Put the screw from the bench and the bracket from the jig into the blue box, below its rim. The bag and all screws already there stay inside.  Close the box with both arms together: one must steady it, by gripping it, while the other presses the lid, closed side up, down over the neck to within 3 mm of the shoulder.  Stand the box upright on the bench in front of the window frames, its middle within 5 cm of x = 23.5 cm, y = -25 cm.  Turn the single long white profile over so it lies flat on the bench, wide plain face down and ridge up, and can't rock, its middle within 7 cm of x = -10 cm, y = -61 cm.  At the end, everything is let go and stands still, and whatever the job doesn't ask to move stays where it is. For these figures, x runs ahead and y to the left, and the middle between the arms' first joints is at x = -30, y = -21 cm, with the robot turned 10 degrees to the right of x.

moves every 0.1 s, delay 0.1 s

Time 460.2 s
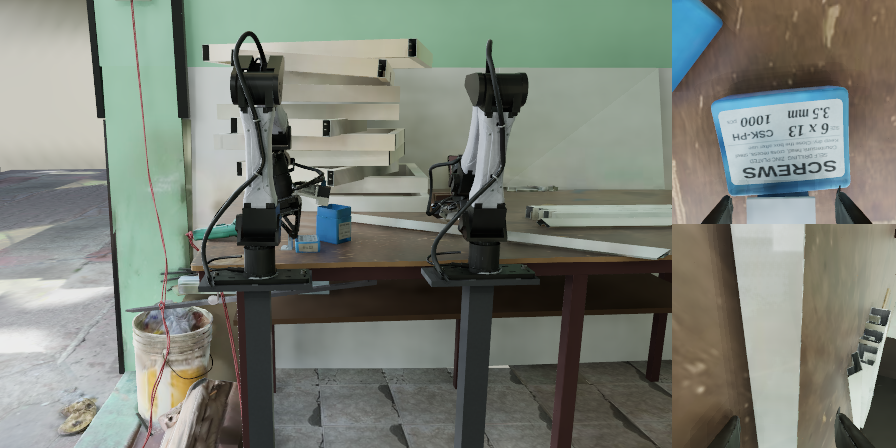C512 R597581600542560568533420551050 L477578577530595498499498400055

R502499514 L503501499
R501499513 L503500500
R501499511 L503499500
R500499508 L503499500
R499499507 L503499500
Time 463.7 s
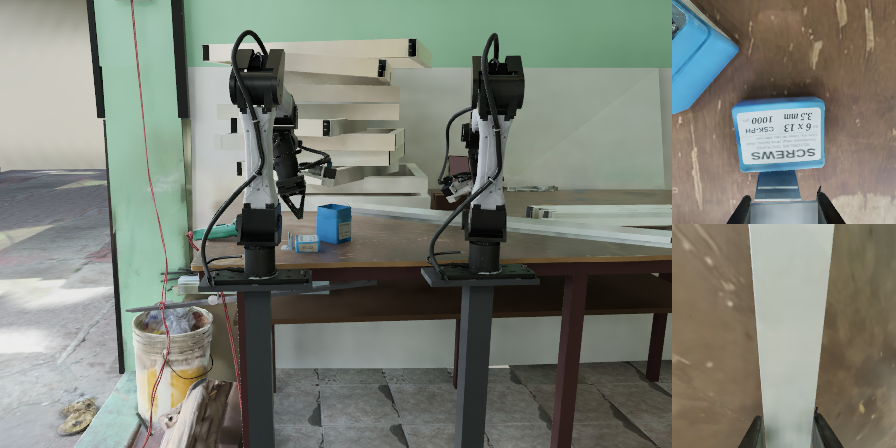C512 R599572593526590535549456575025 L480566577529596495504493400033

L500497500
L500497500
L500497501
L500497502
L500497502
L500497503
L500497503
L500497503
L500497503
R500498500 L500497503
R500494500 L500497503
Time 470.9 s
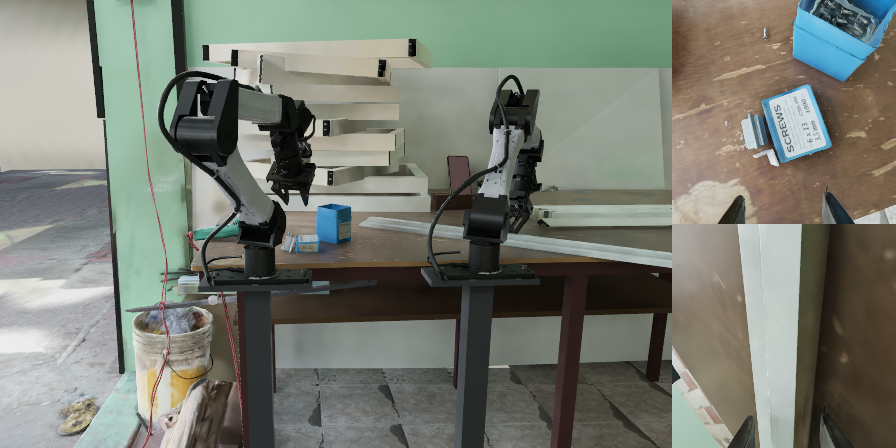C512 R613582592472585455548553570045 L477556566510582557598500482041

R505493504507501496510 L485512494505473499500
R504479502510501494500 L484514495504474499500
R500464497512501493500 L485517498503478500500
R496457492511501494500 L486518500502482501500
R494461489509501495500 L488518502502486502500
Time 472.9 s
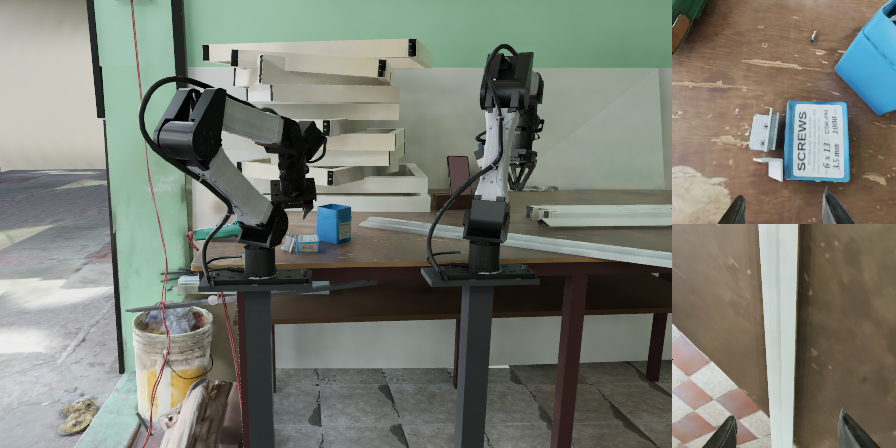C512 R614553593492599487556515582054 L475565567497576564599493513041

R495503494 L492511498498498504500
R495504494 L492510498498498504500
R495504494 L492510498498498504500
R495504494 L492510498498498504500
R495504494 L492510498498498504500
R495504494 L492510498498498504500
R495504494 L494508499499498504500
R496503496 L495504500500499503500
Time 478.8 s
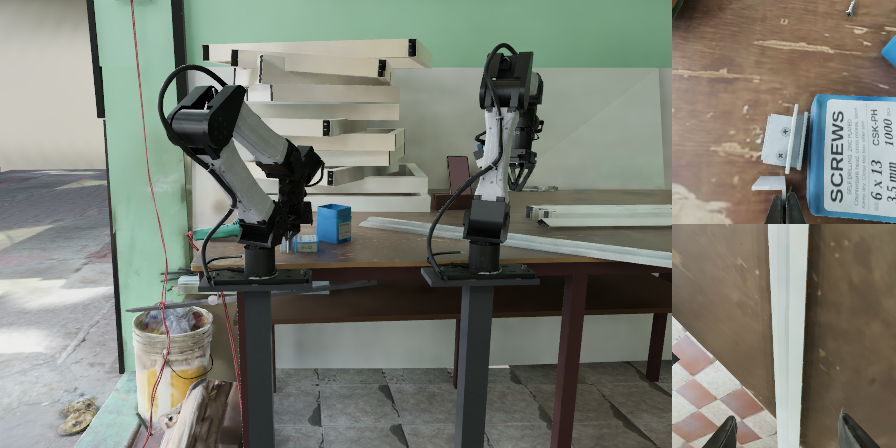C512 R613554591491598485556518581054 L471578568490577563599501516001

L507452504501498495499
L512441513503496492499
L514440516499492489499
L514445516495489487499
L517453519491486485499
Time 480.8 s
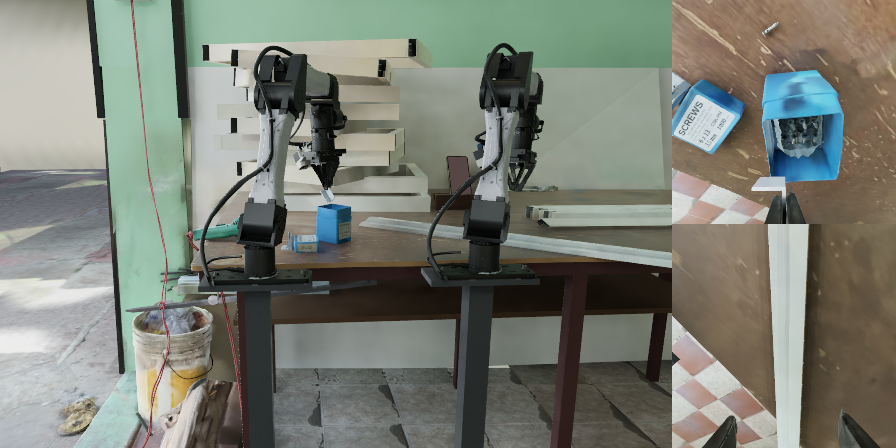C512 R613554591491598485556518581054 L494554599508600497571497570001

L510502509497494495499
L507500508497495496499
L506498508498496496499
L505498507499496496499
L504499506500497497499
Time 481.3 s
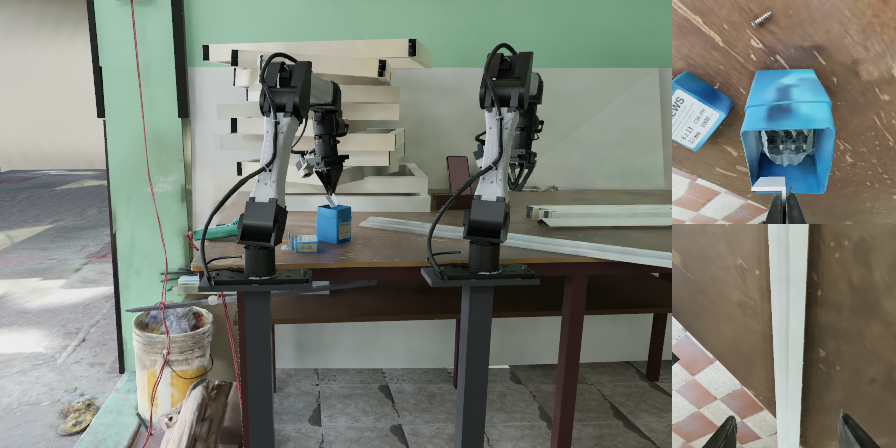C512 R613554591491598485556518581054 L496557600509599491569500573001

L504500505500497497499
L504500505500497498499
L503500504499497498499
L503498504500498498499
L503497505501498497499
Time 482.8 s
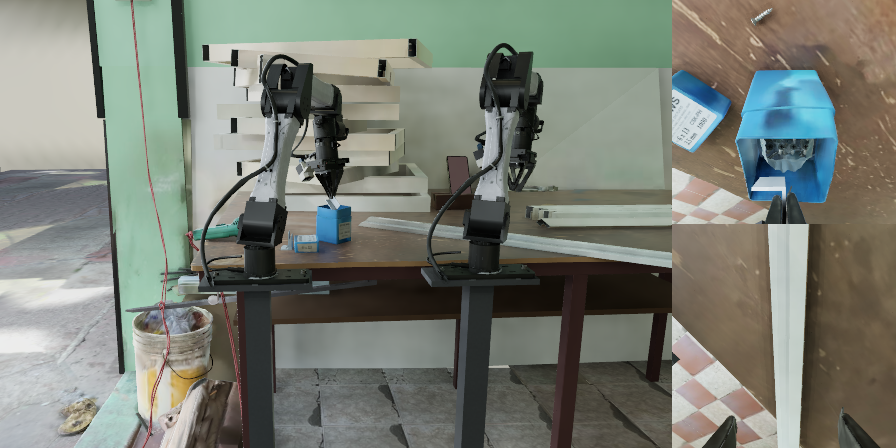C512 R613554591491598485556518581054 L496559600509599489568502573001

L502495505501498498499
R495501499501500501537 L503500506502497497499
R490501499502501502537 L504505509503496496499
R478502500505501505516 L503512505502496497499
R471502502508503506500 L500519497498496498499
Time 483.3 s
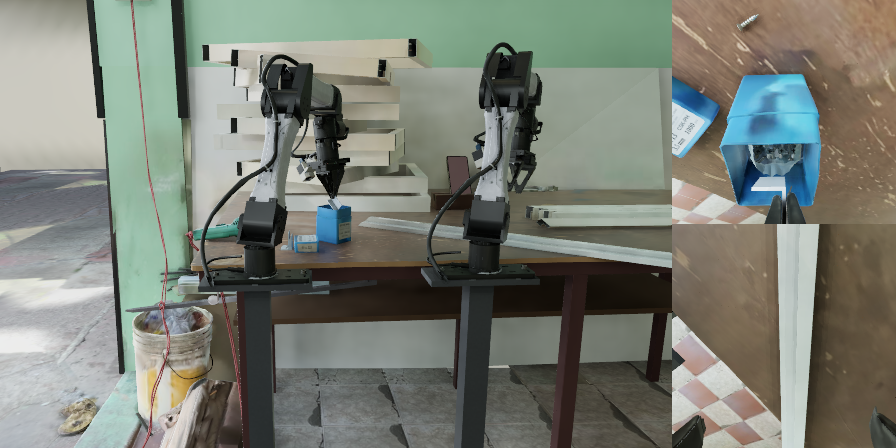C512 R610554589489598485555519581090 L497561603512599493567498574001

R462502502510504509500 L499516494497497499499
R457503502510505511500 L499510494498498499499
R467502502508504509500 L499505496
R466502502507505509500 L500502497499498499515
R463503503508505510500 L500499499500498498515
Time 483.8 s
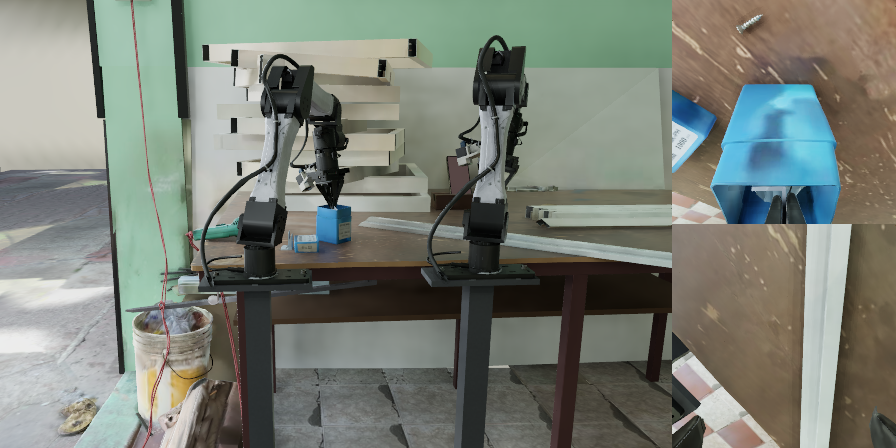C512 R597555589480598495556515582090 L497566601511599490566500575003

R466502502507505509500 L500498499500498498510
R464502502508505511500 L500498499
R460503502509506511500 L500498499
R465502501507505510500 L500498499
R463501501506505511500 L500493499
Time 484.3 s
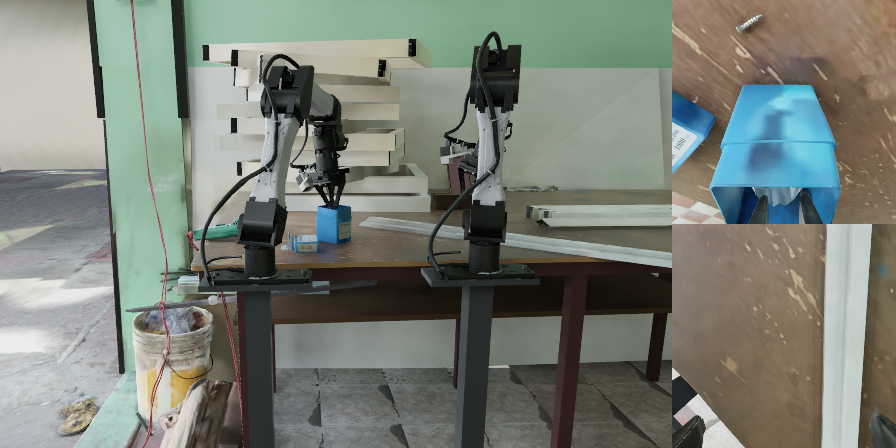C512 R583557588471595507557511582090 L497566601511599490566500575015

R461502502507506512500 L500488499501498498500
R465503500505505511500 L501487500502499498500
R464501499505506512500 L501474501504499498500
R461502501507506512500 L501461502506499497500
R465502499505505511500 L502459506508500496500
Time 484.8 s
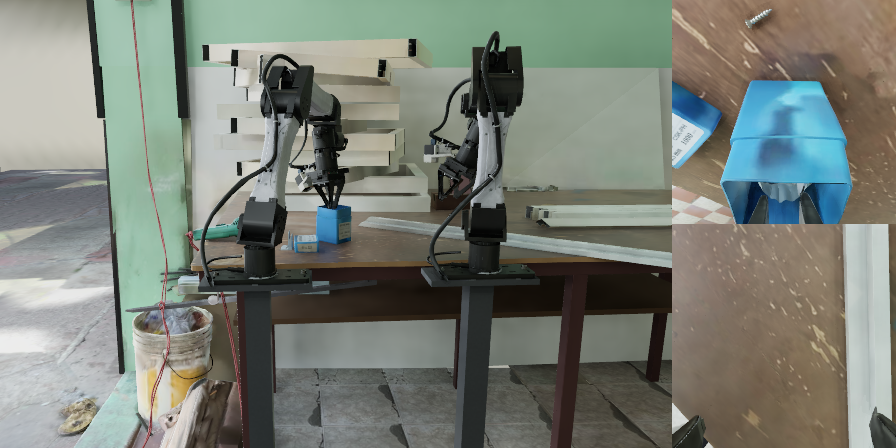C512 R568558589461590521558507581090 L496564600511599488566502575015

R464502498504506512500 L499459508510503496500
R461503500505506512500 L495462507510507496500
R466503498503506511500 L495468507509508497500
R466502496502506511500 L492476507509513498516
R463503498503507512500 L488483507509518499516
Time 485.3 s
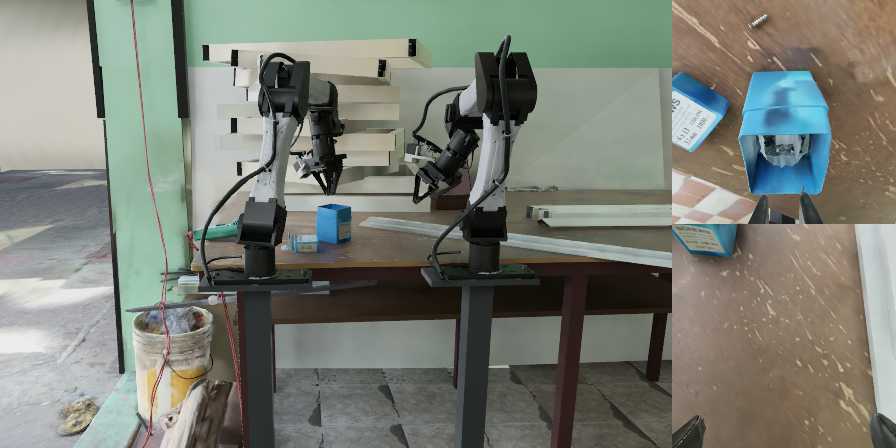C512 R553559588451581532560504580090 L495556601513599492569497572024

R468504498502506510500 L488485506508517499507
R469505497501507510500 L485487506508519500500
R466506499502508510500 L483489506508521501500
R472506499501507508500 L485490506507519501500
R473507499501509508500 L483492506507521502500
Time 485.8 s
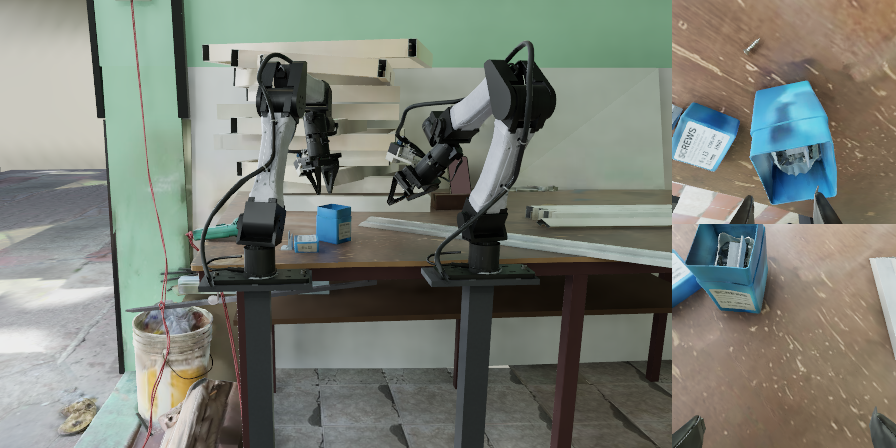C512 R537559587441570540560505580090 L490556603512599493582494557031

R470507501503509508500 L482494506507523502500
R476507501502509507500 L484494505507520502500
R477509502501510507500 L483496504506521503500
R472509504504510507500 L482498504506522503500
R477510503502509505500 L483498503505519503500
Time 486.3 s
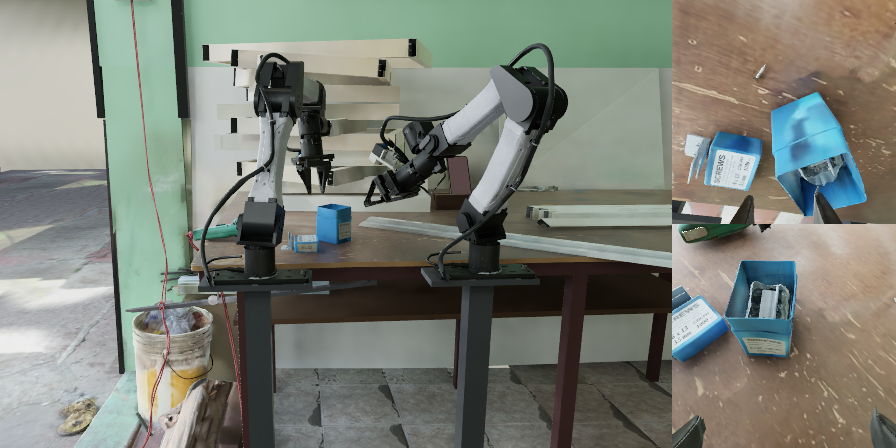C512 R524559586434558547561505579090 L486557605510599495592493539031

R481517505500510503500 L481499503505521503500
R483517509501510503500 L481499503506522503500
R488516508500509502500 L484497502505519503500
R493519509499508500500 L483496502505520503500
R494516510500507500500 L484495503506520503500
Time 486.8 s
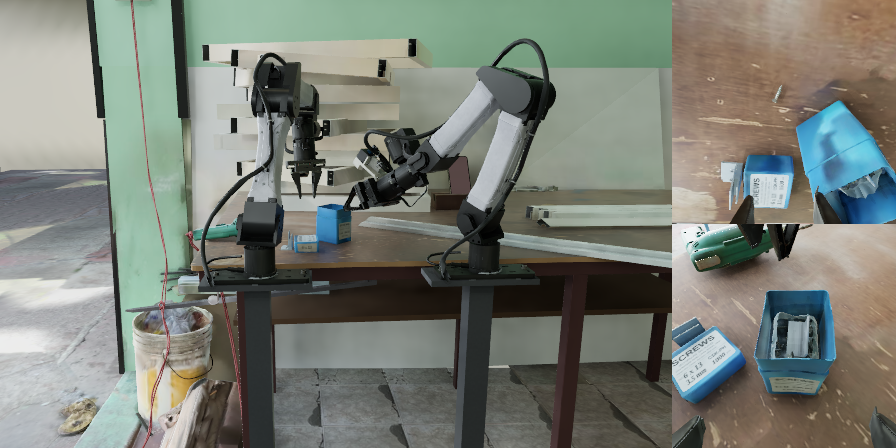C512 R513563586432551552564506577090 L480560606507600496599494516031

R494517509500506500500 L483495502506519503500
R498514507499505499500 L488492501505514502500
R500513507499505499500 L489490501505514502500
R499511508500504499500 L489491502505513502500
R498513507500504499500 L488492502505514502500
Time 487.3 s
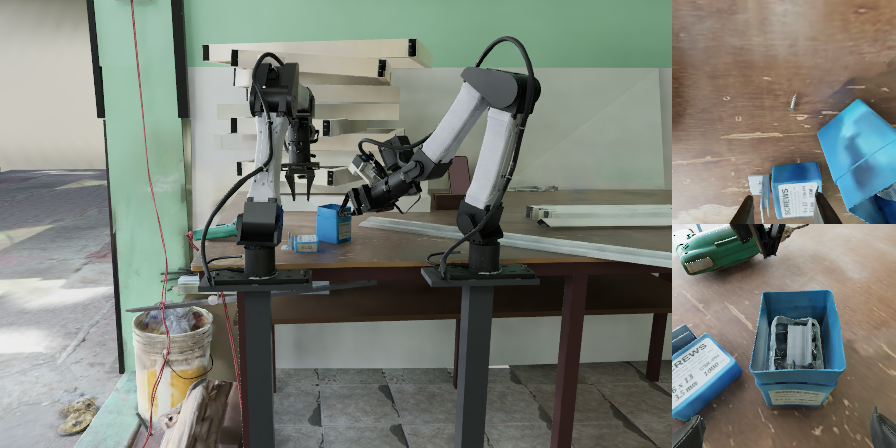C512 R510566588432550554565506576090 L477562607505600496600495500031

R499514507499503498500 L487492502505513502500
R501511506499503498500 L490491501505511502500
R500510506500503499500 L491490501505510502500
R499508508501503500500 L492490501505510502500
R500510506500503499500 L493490501505507501500
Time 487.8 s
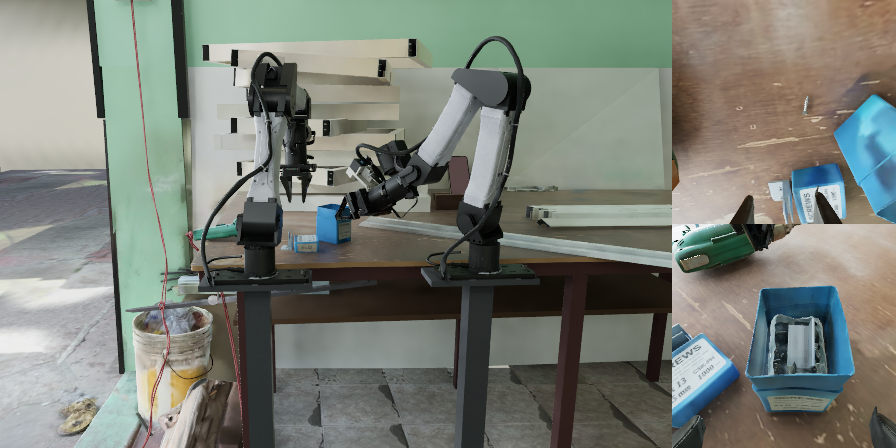C512 R509569589432549555565506576090 L474563608503600498599496487031

R502509504499503498500 L494490501504505501500
R503506504499503498500 L496489500504504501500
R502505504500503499500 L497489500504503501500
R502505504500503499500 L497489500504502501500
R502505505500503499500 L497489500504502501500
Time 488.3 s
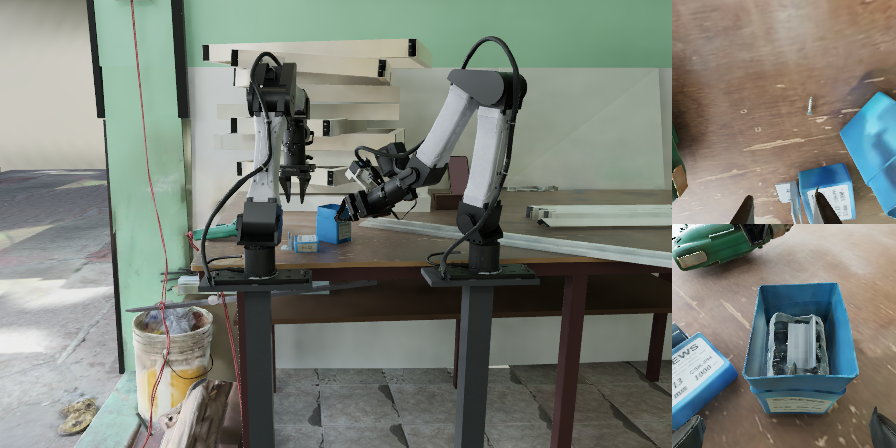C512 R509570589432550554565506576090 L473563608503600498599496484031

R502505505500503499500 L497489500504502501500
R502505505500503499500 L497489500504502501500
R502505505500503499500 L497489500504502501500
R502505505500503499500 L497489500504502501500
R503503504500503499500 L498490501504501500500
R502501503 L498495501
R501500502 L499499500
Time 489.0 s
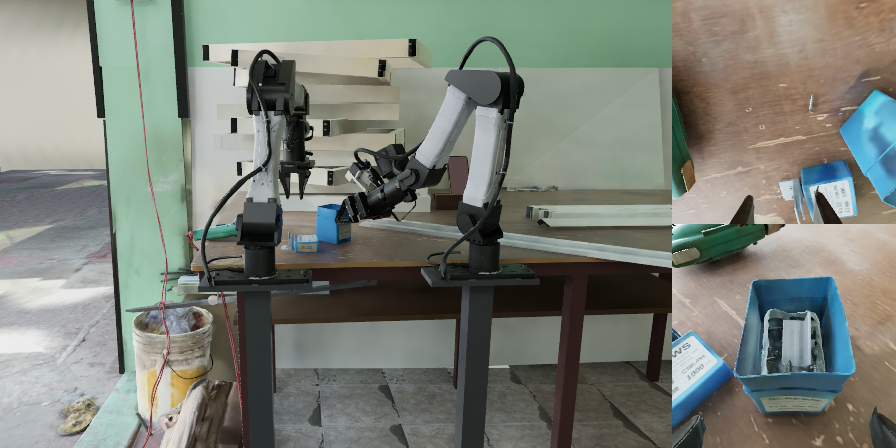C512 R509571590434551555567506574090 L473560608503600502599497483031

hold
hold
hold
R499501502
R497502502501500499500
R494504506
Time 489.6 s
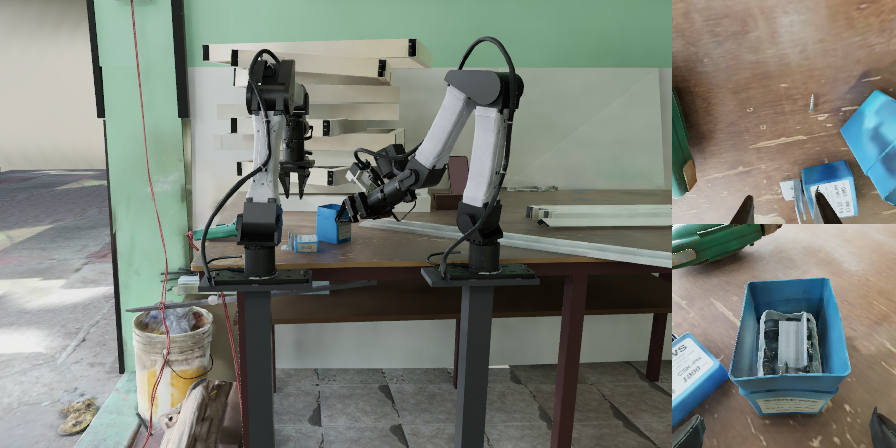C512 R509571590435551556567505574090 L473560608503600502599497483031

R490505510503499498500
R484506516503499498500
R477504521504499499500
R477501520504499500500
R481501517503499500500
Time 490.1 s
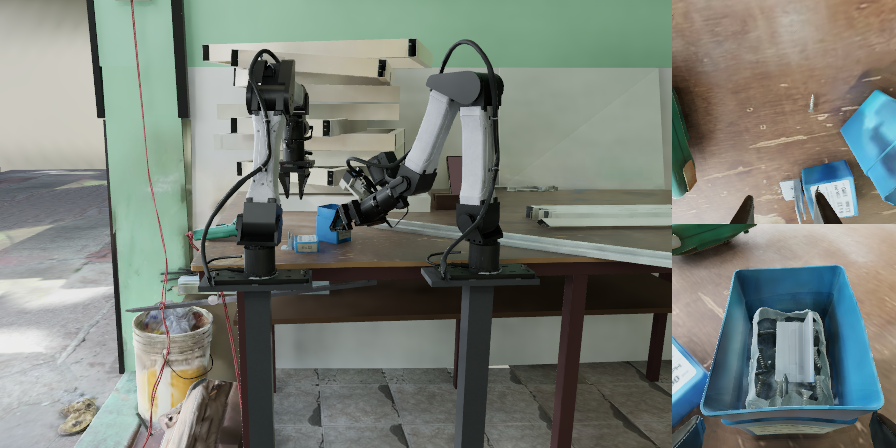C512 R504577594436553556568504573090 L473560608503600502599497483031

R486498513503499500500
R489495511503499501500
R491493508504499501500
R493492506503499501500
R494492506503499501460
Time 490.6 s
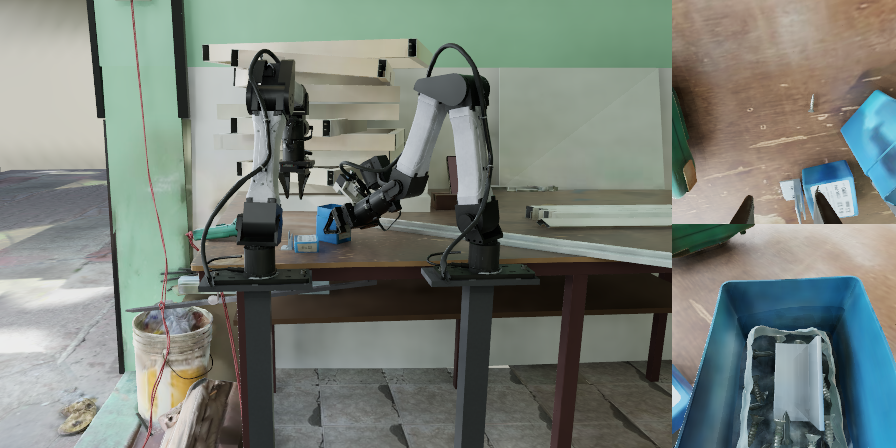C512 R502579597436552556568504573090 L473560608503600502599497483031

R494492506503499501460
R494492505503499500475
R494493505503499501485
R494492505503499501485
R494493505503499501485
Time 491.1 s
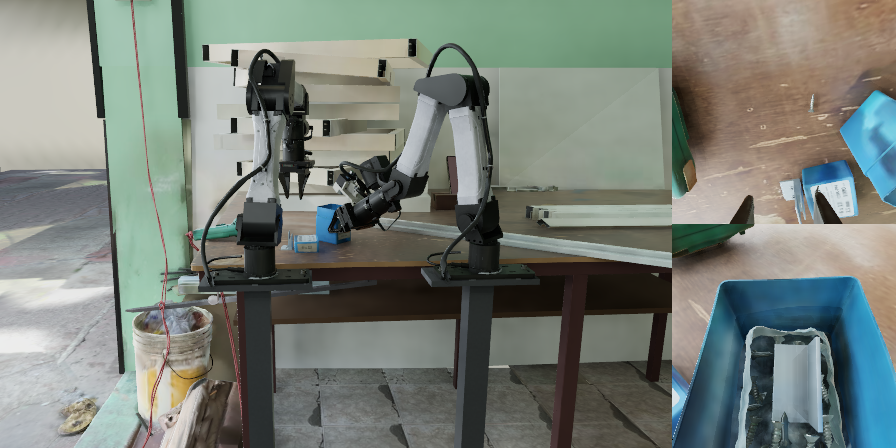C512 R502579597436552557568504573059 L473560608503600502599497483031

R495489506503499501490
R496485506503499501490
R498475508504499503490
R501465510506499504490
R501461510506503505490
R502457514507507506490
R500458516508514507490
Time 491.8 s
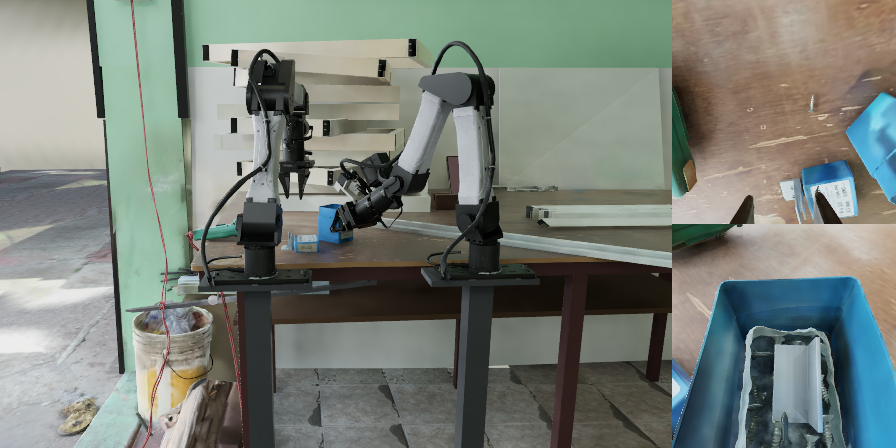C512 R504578596439556556569503572059 L473560608503600502599497483031

R500460518508520508490
R500463519508525508490
R500465519507528508490
R501463523508531508490
R502464525508533508490
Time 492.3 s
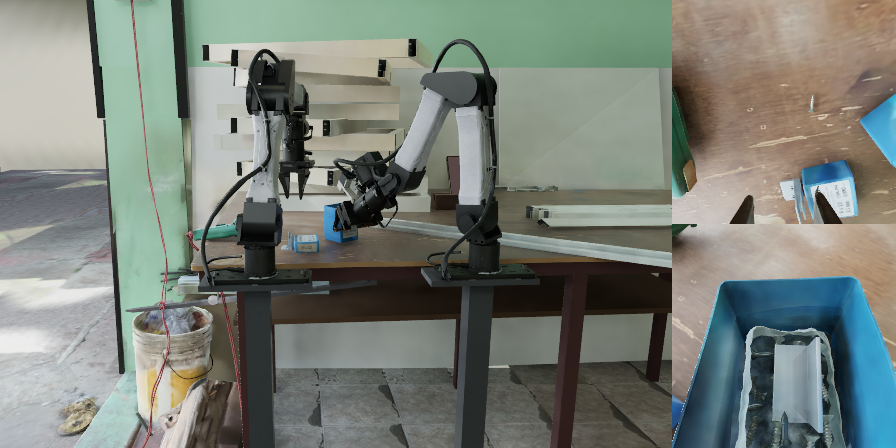C512 R507578596454557568583500556059 L473560608503600502599497483031

R503466525508534508490
R504470523507534508490
R505471522508534508490 L502503500
R504470522509534509490 L505505499
R504472521509532509490 L512512498
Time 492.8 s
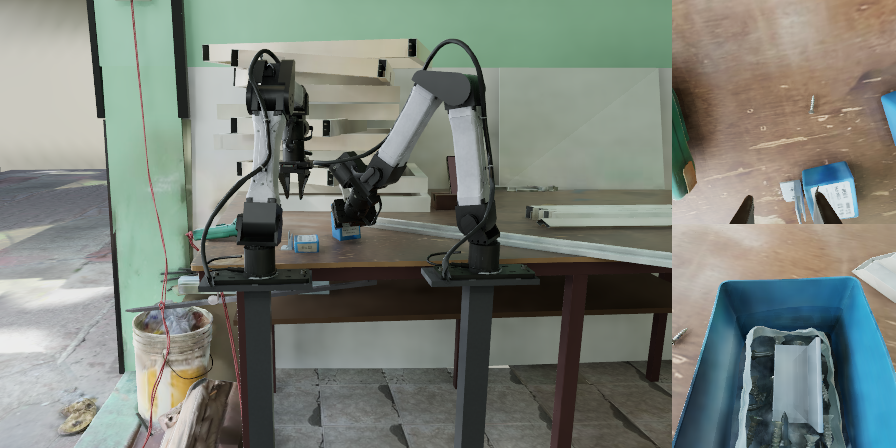C512 R509577599483559579597496524059 L473561608503600502599497483031

R503474519510530509490 L519517497
R502479517510525509490 L521521497
R501482515511519508490 L520521497499500501500
R501483513510514506490 L515518498
R501485511509510504490 L510517499
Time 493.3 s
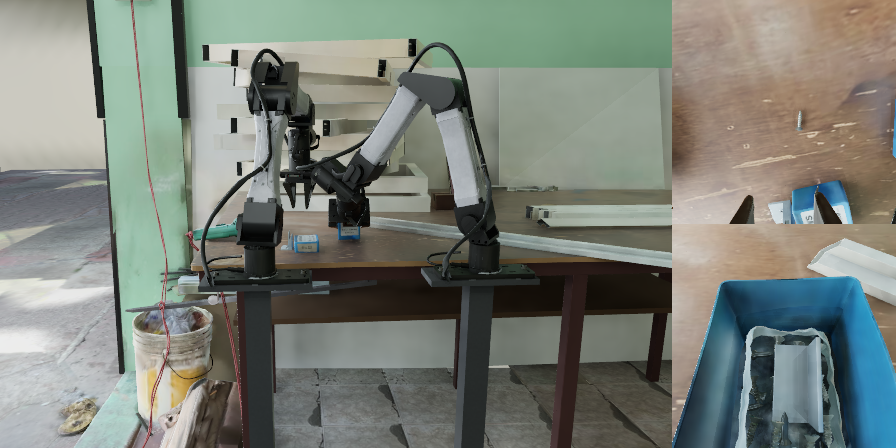C512 R510578601502557582600500497059 L477567608503600504598498482031

R500487511508508503490 L507517500
R500489510507506502490 L506518500497499501500
R500490510506505501490 L506519499497499501500
R500492509505504500490 L506521499496499501500
R499491508505503500490 L506519497495499501500
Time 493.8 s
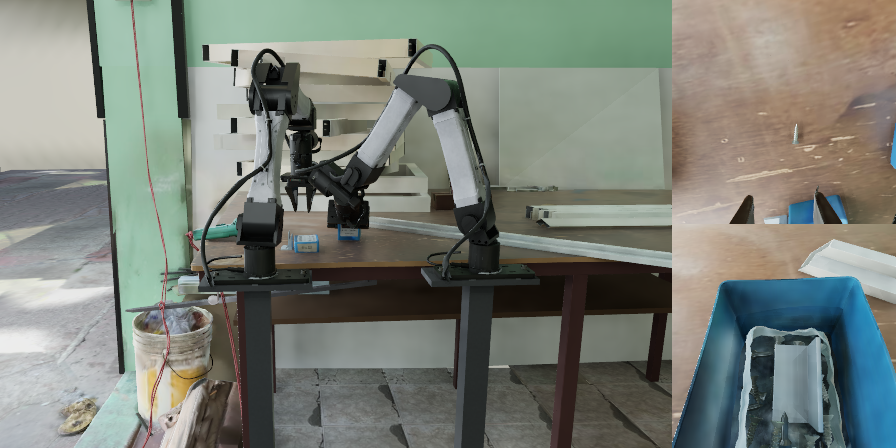C512 R511579602505554584600503492059 L478570610504600506598498482031

R499493507505503500490 L506520498495500501500
R500495507504503500490 L506521498495500501500
R500495507504503499490 L506520498495500501500
R500495506503502499490 L506518496495500501500
R500495506503502499490 L506515496496500501500
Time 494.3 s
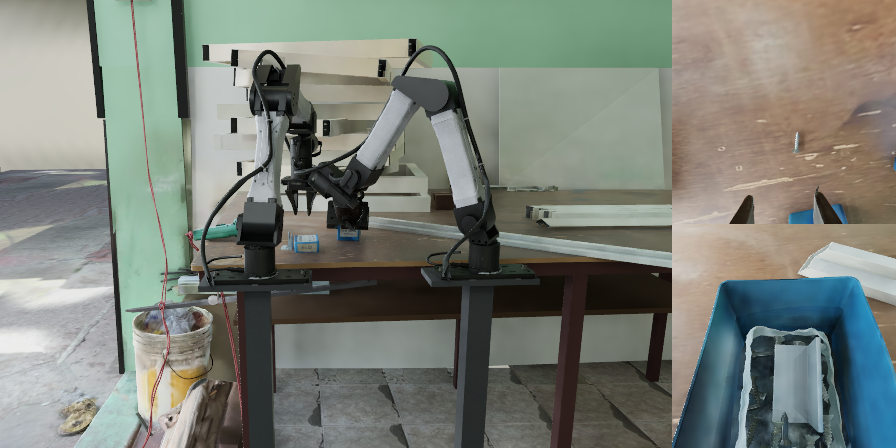C512 R511579602506553585600503491059 L478572610504600506598498482031

R500495505 L506514496496500501500
R500494505 L506513497496500501500
R500494505 L506513497496500501500
R500494505 L506513497496500501500
R500494505 L506513497496500501500
R500494505 L506513497496500501500
R500494505 L506513497496500501500
R500495504 L505511498496500501500
